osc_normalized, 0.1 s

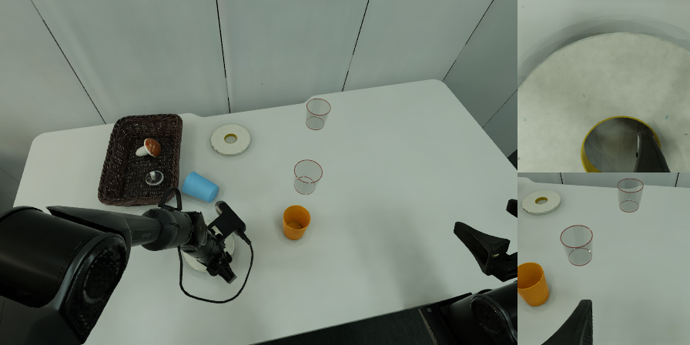R 113 -285 302, 86 14 -48, 15 -99 -2, 100. L 245 139 32, 9 -16 -98, -88 -47 0, 44. Camera 1 96 711, 55 -13 -83, -22 -98 0

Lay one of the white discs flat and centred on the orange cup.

[0.000, 0.000, 0.000, 0.000, 0.000, 0.000, -1.00, 0.002, -0.058, 0.069, 0.004, -0.004, -0.080, 0.39]
